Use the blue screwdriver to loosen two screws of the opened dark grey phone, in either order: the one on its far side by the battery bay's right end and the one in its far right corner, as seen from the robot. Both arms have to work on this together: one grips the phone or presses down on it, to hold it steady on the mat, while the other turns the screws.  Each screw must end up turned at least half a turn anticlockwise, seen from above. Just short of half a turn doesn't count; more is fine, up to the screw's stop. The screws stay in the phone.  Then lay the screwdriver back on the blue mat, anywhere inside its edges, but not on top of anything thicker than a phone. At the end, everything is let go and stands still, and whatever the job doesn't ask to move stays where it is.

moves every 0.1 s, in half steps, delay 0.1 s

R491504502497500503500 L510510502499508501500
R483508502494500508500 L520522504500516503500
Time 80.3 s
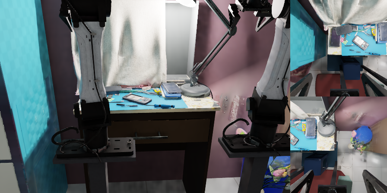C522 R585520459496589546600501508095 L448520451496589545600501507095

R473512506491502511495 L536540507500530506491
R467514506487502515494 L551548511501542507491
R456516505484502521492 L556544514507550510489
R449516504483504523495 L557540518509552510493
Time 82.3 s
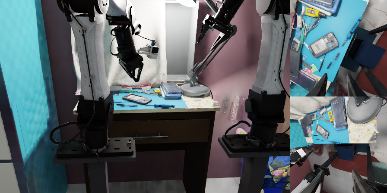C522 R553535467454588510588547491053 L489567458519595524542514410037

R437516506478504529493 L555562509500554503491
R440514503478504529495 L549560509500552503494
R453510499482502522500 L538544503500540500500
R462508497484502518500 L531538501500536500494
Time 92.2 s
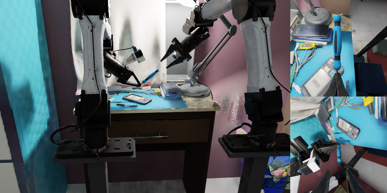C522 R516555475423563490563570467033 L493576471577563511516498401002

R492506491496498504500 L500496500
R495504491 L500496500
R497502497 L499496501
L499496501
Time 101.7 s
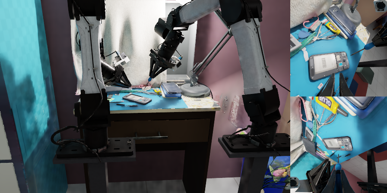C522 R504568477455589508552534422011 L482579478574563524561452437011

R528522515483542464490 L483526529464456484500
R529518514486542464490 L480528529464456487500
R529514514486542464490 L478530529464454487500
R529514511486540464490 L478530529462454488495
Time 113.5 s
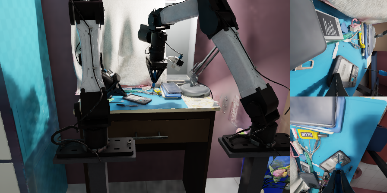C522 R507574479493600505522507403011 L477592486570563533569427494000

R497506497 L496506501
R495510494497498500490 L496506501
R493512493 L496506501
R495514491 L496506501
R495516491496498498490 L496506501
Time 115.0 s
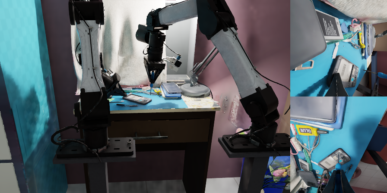C522 R505575478492600505523507403011 L477592486570563533569427494000

R503510494 L496506501
R502504496 L496506501
R503502497 L496506501
R503502497 L496506501
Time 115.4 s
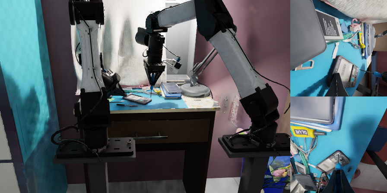C522 R505577477493600503523505403011 L477592486570563533569427494000

R501504499 L496506501
L496506501
L496506501
L496506501
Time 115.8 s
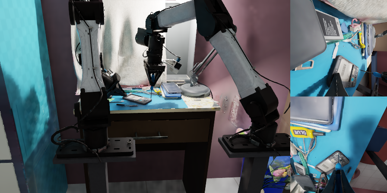C522 R505578477494600503523504403011 L477592486570563533569427494000

L496506501
L496506501
R500500500 L496506501
R500502500 L496506501
R501506499 L496506501
R501508499 L496506501
R501508499499500499490 L496506501
R501510499 L496506501
R501510499 L496506501
R501510499 L496506501
R501510499 L496506501
R501510499 L496506501
R501510499 L496506501
R501510499 L496506501
R501510499 L496506501
R501510499 L496506501
R501510499 L496506501
R501510499 L496506501
R501510499500474497490 L496506501
R501508499503448497490 L496506501
R501508499504408496490 L496506501
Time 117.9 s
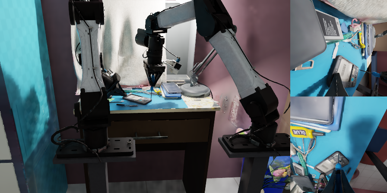C522 R505578477494600502528504404011 L477592486570563533569427494000

R501508499506380495490 L496506501
R501508499509360495490 L496506501
R501508499509350495490 L496506501
R503508500509344495490 L496506501
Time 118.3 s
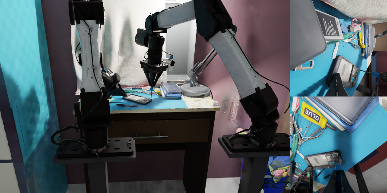C522 R505578477494600502572506431011 L477592486570563533569427494000

R504508499509342495490 L496506501
R504508499509340495490 L496506501
R504508499510340493490 L496506501
R504508499510340493490 L496506501
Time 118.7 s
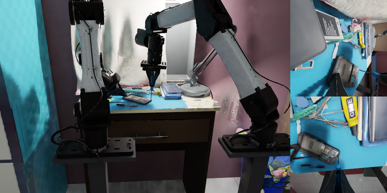C522 R505578477494600502600506498011 L477592486570563533569427494000

R506508497509340492490 L496506501
R506508497510340493490 L496506501
R504508499510340493490 L496506501
R504508499510340493490 L496506501
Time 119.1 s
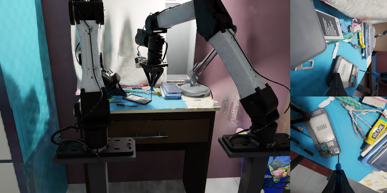C522 R505578477494600502574504567011 L477592486570563533569427494000

R504508499510340493490 L496506501
R504508499510340493490 L496506501
R504510499510340493490 L496506501
R504508499509340495490 L496506501
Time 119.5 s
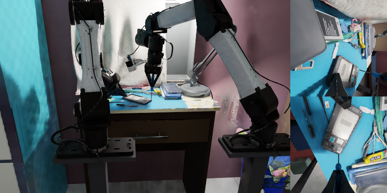C522 R505578477494600501508499600011 L477592486570563533569427494000

R503508500509340495490 L496506501
R503508500509352495490 L496506501
R504508502509366495490 L496506501
R504508502506406497490 L496506501
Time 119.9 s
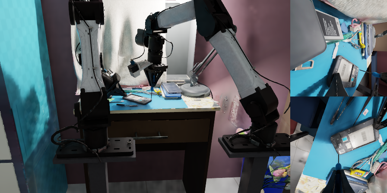C522 R506578477495600502440495580011 L477592486570563533569427494000

R504508502503442497490 L496506501
R504508502501470499490 L496506501
R503508503501484499490 L496506501
R503508503501490499490 L496506501
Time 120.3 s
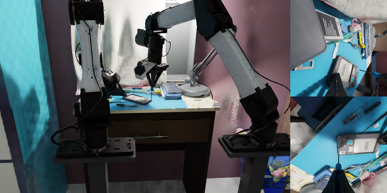C522 R506578477495600502419495559011 L477592486570563533569427494000

R503508503500494500490 L496506501
R501508501 L496506501
R503508503 L496506501
R503492503 L496506501
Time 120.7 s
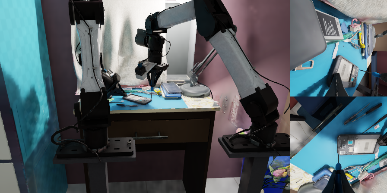C522 R506578477495600502418495557011 L477592486570563533569427494000

R503474503 L496506501
R501462501 L496506501
R503452503 L496506501
R503454500 L496506501
R506462497 L496506501
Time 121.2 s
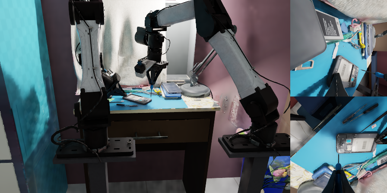C522 R505575478495600503418494557011 L477592486570563533569427494000

R498478510503498503490 L496506501
R492484521505498506490 L496506501
R485486530508498509490 L496506501
R488484528508498509490 L496506501
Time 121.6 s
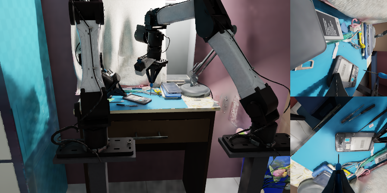C522 R505574478495600503418494557011 L477592486570563533569427494000

R486482526509498510490 L496506501
R486478526508498512490 L496506501
R486480529509498513490 L496506501
R486480529509498513490 L496506501
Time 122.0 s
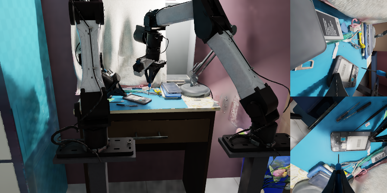C522 R503575481492600505417491556011 L477592486570563533569427494000

R486482529509498513490 L496506501
R486482529507498513490 L496506501
R490484525505500512490 L496506501
R494482520504500510490 L496506501
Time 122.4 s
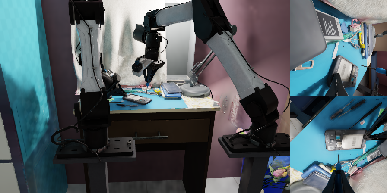C522 R501576483490599508417487555011 L477592486570563533569427494000

R496478517502500509490 L496506501
R497476514498544513490 L496506501
R498476513491586517490 L496506501
R500478511485624519490 L496506501
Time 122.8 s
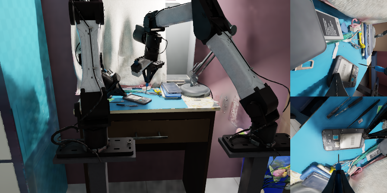C522 R500576484489599509422486561011 L477592486570563533569427494000

R500478511482644522490 L496506501
R498478510481654523490 L496506501
R498478510481658523490 L496506501
R498478510481662523490 L496506501
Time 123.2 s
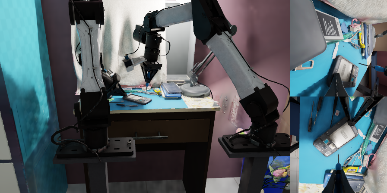C522 R501576484489599509476489596011 L477592486570563533569427494000

R498478510481662523490 L496506501
R498478510481664523490 L496506501
R498478510478662523490 L496506501
R500478508478662523490 L496506501
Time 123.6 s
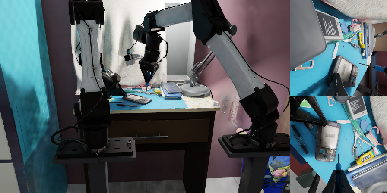C522 R501576484489599509550498587011 L477592486570563533569427494000

R498478510481662523490 L496506501
R500476511481664523490 L496506501
R500476511481664523490 L496506501
R500476511479664522490 L496506501
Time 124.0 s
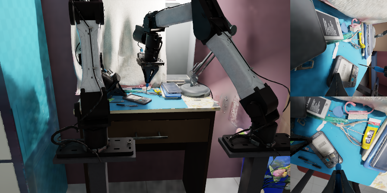C522 R501576483489599508596509528011 L477592486570563533569427494000

R500476511479664522490 L496506501
R501476513481664520490 L496506501
R501476516481664520490 L496506501
R501476516482664519490 L496506501
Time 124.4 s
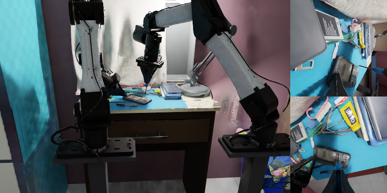C522 R500576483487599507587514453011 L477592486570563533569427494000

R501476516482664519490 L496506501
R502476514488620516490 L496506501
R502476514494576511490 L496506501
R504476516500540508490 L496506501
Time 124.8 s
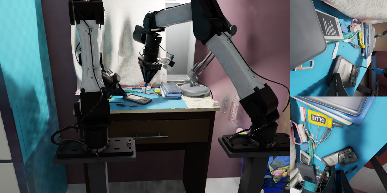C522 R500576483487599507537511408011 L477592486570563533569427494000

R504476516503522506490 L496506501
R504476516503514506490 L496506501
R504476516504508504490 L496506501
R502478514504506504490 L496506501
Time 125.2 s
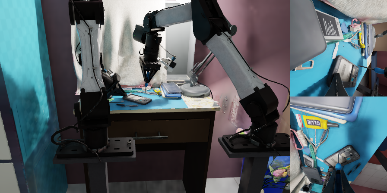C522 R500576483487599507526511404011 L477592486570563533569427494000

R504484507 L496506501
R503490500 L496506501
R500492497 L496506501
R499492499 L496506501
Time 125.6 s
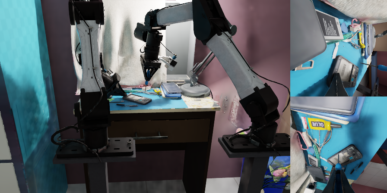C522 R500574485486599509523512403011 L477592486570563533569427494000

R499492499 L496506501
R499492499 L496506501
R497492500 L496506501
R497494500 L496506501
R497492500 L496506501
R499494501 L496506501
R499494501 L496506501
R499494499 L496506501
R500494500 L496506501
R500494500 L496506501
R500494500 L496506501
R500494500 L496506501
R500496500 L496506501
R500496500 L496506501
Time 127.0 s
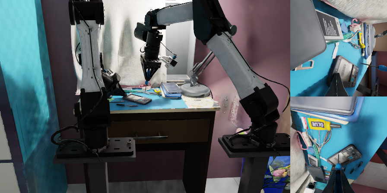C522 R500574485486599509523512403011 L477592486570563533569427494000

L496506501
L496506501
L496506501
L496506501
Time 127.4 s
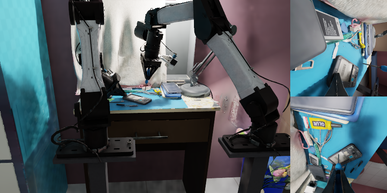C522 R500573485485598509523513404011 L477592486570563533569427494000

R499506499 L496506501
R496510496499498499490 L496506501
R495514494 L496506501
R495516494497498497490 L496506501
R493520493 L496506501
R492522491496496496490 L496506501
R491526490496496496490 L496506501
R491528490494496497490 L496506501
R495530491494498497490 L496506501
R496532493493498495490 L496506501
R497534494495498494490 L496506501
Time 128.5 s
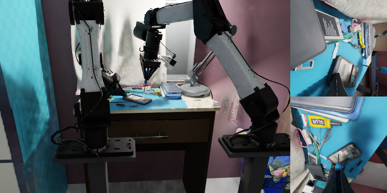C522 R499573484485598509524513404011 L477592486570563533569427494000

R497534494495498494490 L496506501
R497536494495498494490 L496506501
R497536494495500494490 L496506501
R497536494495500494490 L496506501
R497536494495500494490 L496506501
R497536494495500494490 L496506501
R497536494495500494490 L496506501
R500532494495500494490 L496506501
R503520497 L496506501
R503506500 L496506501
